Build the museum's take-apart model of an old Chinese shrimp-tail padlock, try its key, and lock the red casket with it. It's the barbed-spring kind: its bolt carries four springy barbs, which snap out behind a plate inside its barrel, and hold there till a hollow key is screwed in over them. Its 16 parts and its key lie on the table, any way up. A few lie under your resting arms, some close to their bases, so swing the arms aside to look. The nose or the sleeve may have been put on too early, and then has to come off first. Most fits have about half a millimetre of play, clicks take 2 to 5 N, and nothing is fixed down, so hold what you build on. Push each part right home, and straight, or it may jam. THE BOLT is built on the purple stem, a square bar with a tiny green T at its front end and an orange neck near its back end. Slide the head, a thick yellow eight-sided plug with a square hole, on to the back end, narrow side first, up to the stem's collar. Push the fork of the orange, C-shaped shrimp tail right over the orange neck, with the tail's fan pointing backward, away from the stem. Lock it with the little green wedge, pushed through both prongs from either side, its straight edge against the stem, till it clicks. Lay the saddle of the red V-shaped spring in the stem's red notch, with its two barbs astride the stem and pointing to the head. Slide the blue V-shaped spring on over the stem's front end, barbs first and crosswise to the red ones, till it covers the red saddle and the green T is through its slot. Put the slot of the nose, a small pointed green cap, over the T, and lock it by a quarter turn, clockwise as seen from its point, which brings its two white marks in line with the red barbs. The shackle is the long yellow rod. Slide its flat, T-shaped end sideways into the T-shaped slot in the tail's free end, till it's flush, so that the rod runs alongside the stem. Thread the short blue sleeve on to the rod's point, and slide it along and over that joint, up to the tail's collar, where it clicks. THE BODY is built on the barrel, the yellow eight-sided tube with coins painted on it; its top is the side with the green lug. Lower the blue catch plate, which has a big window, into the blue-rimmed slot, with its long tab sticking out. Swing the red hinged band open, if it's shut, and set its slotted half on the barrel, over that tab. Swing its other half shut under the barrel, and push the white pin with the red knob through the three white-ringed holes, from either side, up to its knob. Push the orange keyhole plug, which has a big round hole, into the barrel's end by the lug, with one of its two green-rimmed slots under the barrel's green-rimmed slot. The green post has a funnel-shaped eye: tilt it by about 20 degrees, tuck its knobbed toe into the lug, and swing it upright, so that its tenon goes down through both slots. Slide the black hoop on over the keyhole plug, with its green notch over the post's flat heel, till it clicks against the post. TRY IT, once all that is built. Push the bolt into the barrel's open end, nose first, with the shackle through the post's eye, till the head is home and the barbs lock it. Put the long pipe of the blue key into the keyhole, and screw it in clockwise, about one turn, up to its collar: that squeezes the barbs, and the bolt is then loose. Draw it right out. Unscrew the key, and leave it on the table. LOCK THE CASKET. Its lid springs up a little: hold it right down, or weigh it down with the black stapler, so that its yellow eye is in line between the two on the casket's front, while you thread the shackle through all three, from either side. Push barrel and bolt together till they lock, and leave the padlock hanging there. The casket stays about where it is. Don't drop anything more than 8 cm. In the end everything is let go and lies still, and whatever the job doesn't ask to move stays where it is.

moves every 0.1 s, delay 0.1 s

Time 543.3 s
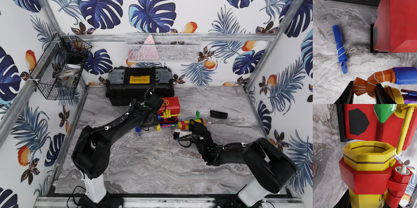C551 R545698378488537592492407536041 L487694377498590543599497512033

R498498501
hold
R500503499
R500504499
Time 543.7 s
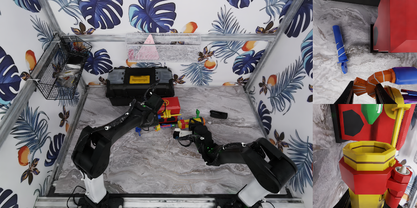C551 R544697379487534593493406534041 L487694377498590543599497512033

R500504499
R500503499
R500503499
R500503499
R500503499
R501503499
R501503499
R500503499
R498502499
R494502500499500500490
R492502500499500501490
R491501501499500501490
R487499500
